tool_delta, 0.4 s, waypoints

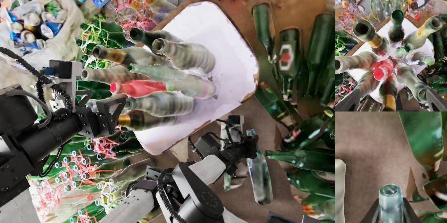R -183 896 -127, 27 91 32, 95 -31 9, 31. L -386 390 8, 9 88 47, 98 0 -18, 94. Camera 694, -50 86 -4, 86 50 0

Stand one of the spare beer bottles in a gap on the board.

R515541353508528528494
